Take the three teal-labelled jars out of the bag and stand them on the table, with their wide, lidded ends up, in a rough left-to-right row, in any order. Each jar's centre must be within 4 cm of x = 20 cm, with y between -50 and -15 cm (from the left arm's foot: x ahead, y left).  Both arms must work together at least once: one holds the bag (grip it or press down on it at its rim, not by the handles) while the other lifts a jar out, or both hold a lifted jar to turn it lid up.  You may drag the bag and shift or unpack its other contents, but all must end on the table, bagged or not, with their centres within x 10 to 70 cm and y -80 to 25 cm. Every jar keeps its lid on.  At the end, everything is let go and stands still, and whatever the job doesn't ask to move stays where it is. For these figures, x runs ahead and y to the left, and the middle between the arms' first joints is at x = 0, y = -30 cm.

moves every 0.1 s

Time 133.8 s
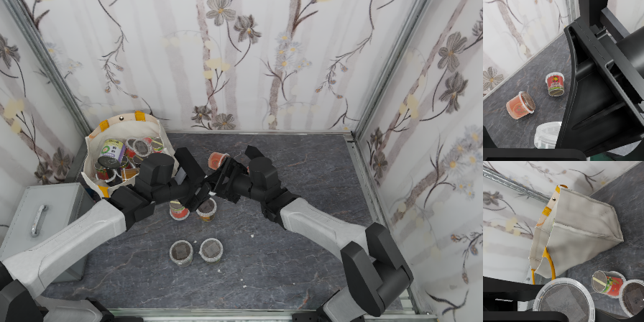C551 R477674362420528553544587521065 L478675362566549557558515420066

R501499502 L502501498500501501518
R500500495501497500490 L498502500
R499499495501496500490 L498502501
R500500495501496499490 L498502500
R500499494502496499490 L490496494
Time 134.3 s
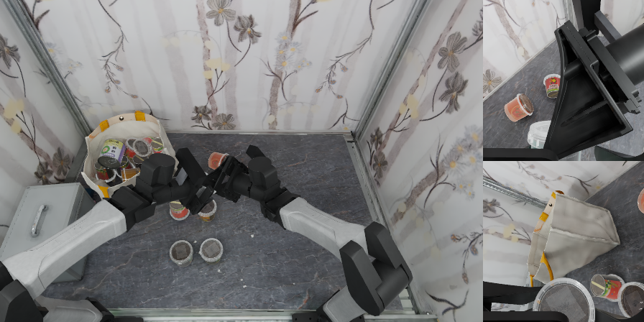C551 R477674363421529554544588518065 L478675361566549557557516420075

R501498494502496500490 L482490487
R507503490505496495490 L468479487501496500500
R514509487508497491490 L458473490502493499500
R525518478514495483490 L446474507502487500500
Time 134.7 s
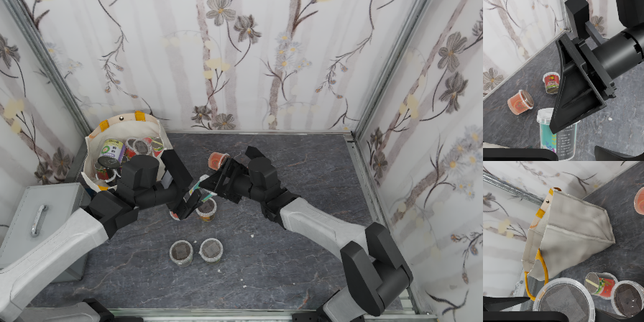C551 R479677362422532554550584522065 L471668354566549557558515420075

R533523469519494478490 L438477522502481501500
R538529464523491474490 L444484526501482501500
R539533463525488471490 L452490520499485502500
R539538461525485470490 L469497512499490502500
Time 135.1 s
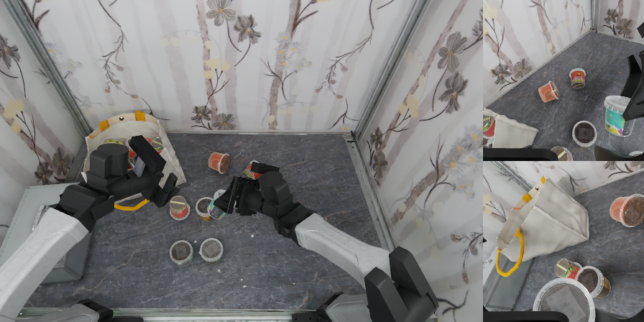C551 R492685353428540557567563540065 L455661360557548566570514430075

R538540460525482470490 L481500509500494502500
R530540457524480470490 L488503506500495502500
R524540457523478471490 L488503506500495502500
R517541459521479472490 L488503506500495502500
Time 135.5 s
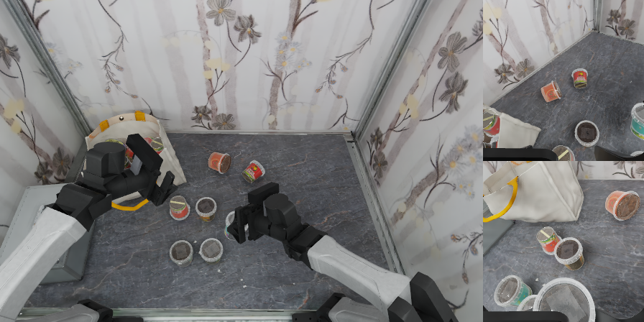C551 R501696341431548554571531563065 L454661360557548567570514430075

R515543461520480472490 L488503506500495502500
R512543471515485479490 L489503506500496502500
R511541481511490485490 L492503504499496502500
R510535490506494491490 L494503503499497502500
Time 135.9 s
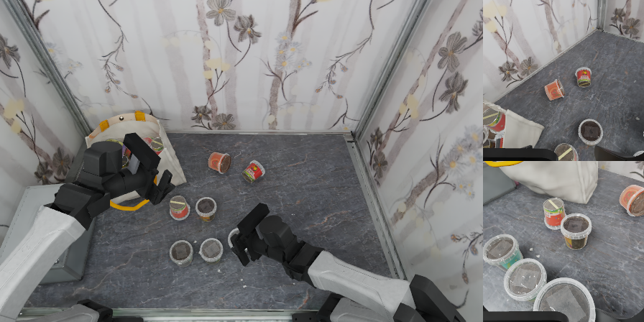C551 R503706335433552553565507576065 L452661361555549568572515432075

R507533490502496493490 L497502503
R506531489499496495490 L498501503
R505528487498496496490 L499501502
R505521487498496497490 L500502501
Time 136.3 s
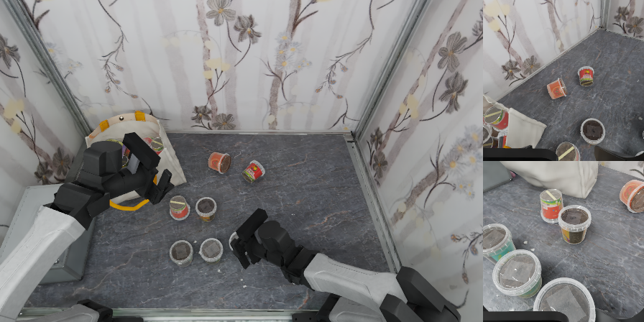C551 R504712335434553554565503576065 L452661361553549569573515433075

R504517487498496497490 L500502501
R503513488498496498490 L500502501
R503512488498496498490 L501502501
R503513488498496498490 L501502500
